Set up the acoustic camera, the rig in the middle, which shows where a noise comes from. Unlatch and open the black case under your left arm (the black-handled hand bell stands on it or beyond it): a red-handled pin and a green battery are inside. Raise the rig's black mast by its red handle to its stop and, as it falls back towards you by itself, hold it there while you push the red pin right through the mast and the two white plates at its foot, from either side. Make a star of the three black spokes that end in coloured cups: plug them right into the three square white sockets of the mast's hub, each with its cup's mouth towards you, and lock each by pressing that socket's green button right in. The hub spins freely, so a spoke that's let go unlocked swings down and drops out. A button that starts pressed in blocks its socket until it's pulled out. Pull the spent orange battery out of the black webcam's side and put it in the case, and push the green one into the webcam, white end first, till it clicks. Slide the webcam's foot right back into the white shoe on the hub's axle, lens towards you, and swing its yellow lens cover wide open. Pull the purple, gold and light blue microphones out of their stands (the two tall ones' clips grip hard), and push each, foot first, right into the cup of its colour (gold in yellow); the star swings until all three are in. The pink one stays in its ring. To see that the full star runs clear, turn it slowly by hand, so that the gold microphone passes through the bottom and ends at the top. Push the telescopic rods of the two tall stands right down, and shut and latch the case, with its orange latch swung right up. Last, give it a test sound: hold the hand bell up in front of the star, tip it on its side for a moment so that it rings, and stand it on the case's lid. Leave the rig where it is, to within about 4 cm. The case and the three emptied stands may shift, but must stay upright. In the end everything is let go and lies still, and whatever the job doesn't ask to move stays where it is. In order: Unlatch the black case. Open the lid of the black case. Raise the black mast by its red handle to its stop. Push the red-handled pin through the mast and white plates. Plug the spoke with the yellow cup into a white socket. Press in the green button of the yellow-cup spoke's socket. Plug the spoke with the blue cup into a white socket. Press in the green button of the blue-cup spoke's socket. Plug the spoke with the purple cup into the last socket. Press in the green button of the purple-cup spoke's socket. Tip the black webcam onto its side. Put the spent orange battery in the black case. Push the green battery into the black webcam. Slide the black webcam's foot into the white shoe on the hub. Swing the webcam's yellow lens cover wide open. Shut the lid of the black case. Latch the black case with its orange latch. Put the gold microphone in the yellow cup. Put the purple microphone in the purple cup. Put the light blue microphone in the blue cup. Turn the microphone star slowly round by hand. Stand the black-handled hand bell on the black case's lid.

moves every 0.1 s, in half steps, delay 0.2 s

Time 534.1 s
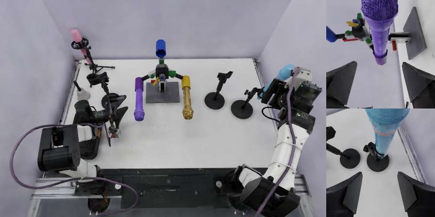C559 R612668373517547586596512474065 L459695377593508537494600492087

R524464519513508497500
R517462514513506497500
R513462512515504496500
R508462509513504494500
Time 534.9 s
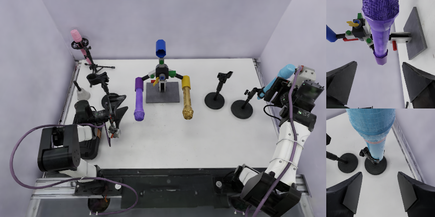C559 R615668375521546586595513470065 L459695378593508537494600492087

R501474504509500498500
R500482503506500498500
R500492500
R499498498
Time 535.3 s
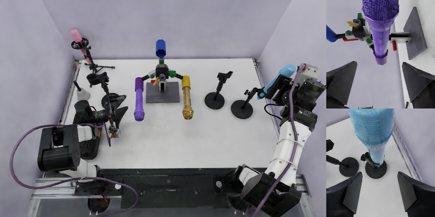C559 R616664376522542588595513470065 L459695378593508537494600492087

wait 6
R499504498
hold
hold
R499504498
R500504500
R500504500
R504516523
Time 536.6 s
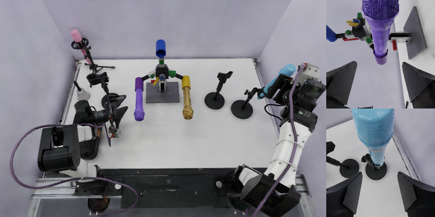C559 R616663376522541589595513470065 L459695378592508537494600492087

R504524541499500498500
R504526549
R507530552
R510526546
R514524541
R509522532
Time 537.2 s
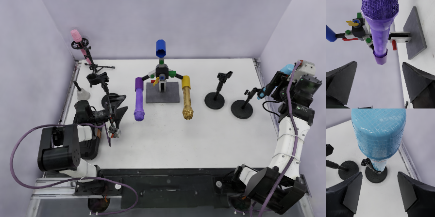C559 R617666382522542588595512471065 L459695378592508537494600492087

R505520527
R502516524
R502520524
R503524526
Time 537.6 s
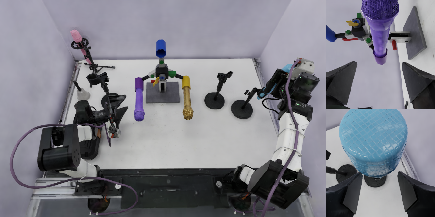C559 R618667385523541588595512470065 L459695378592508537494600492087

R503522526
R503522526
R501516520
R499512514
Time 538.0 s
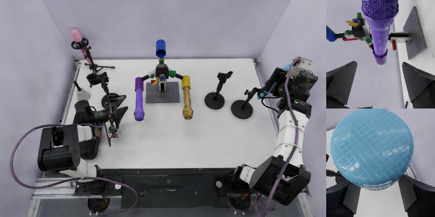C559 R619669388523541588595512470065 L459695378592508537494599492087

R498508510
R498508510
R496508508
R496510508
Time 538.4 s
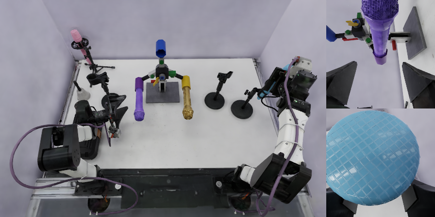C559 R619670389523541588595512470065 L459695378592508537494599492087

R498510507
R500512506
R500510503
R500508500
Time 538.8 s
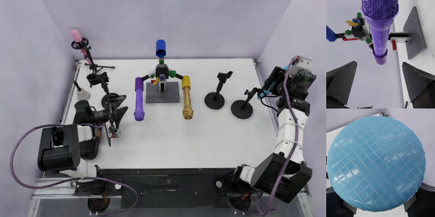C559 R619670390523541589595512470065 L459695378592508537494599492087

R499508498
R497506497
R497506497
R499504498
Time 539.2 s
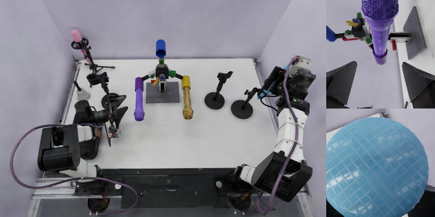C559 R619670390523541588595512470065 L459695378592508537494599492087

hold
hold
hold
R500500497502500499460
R500500497502500499460
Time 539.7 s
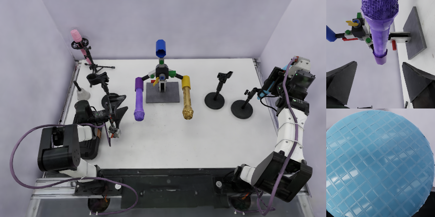C559 R619671390523541588595512470065 L459695378592508537494599492087

R500500497502500499460
R500496497502500499468
R502496499502500499468
R503496497502500499468
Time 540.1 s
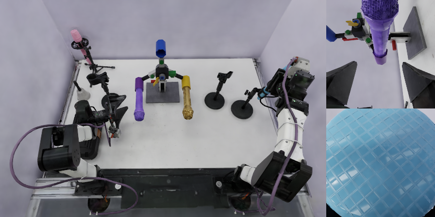C559 R618671390522541588595513470033 L459695378592508537494599492087

R505476496 L496468501486498496500
R506458495 L494438502471494490500
R506426495 L499420508460490484500
R508396494 L504406520458488481500
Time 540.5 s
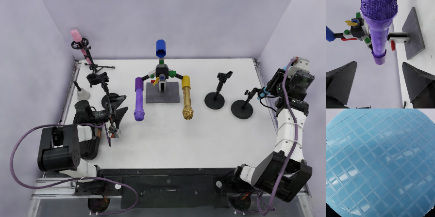C559 R618671390522541588595513470033 L459695377593510537496599485087

R514370498505500496490 L509430523452488480500
R518352500510500494490 L513450525448488479500
R512382498507498496490 L514456520456490482500
R474432494505488493490 L514446520459488482500
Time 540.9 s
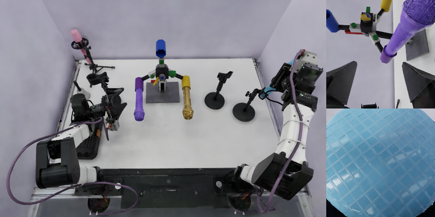C559 R620655389525540588594511469033 L459684380591509540504595468087

R440468488507478489490 L515434521459486482500
R440486488505478488490 L513438518467488486500
R423482484513474481490 L514436517466488484500
R419474487522470473490 L511440517463488484500
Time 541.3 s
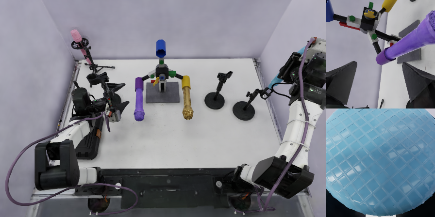C559 R616648388522536591596509473033 L462679383590511542513586450087

R432480494519474476490 L512444514469490485500
R428474498524474472490 L513436515469490485500
R428466501530474470490 L516438516465488483500
R437474503525478474490 L513440512471490485500
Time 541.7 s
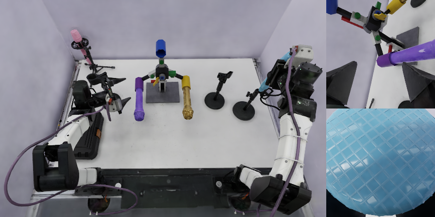C559 R605647384513528595599501486033 L463675385589513544521575437087

R432470497526476472490 L516436516469490485500
R435460497530478470490 L514440514465488483500
R443470501525482474490 L514444514470490486500
R435470497526480472490 L516444516466490484500
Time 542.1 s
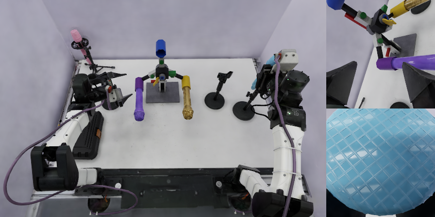C559 R593647383502518598600491499033 L465669387588514546528562427087

R435468497531480471490 L517450517462488483500
R443474498526482475490 L514456517466490484500
R436472496528480474490 L517450514465490483500
R435464495531480471490 L517446514462488483500
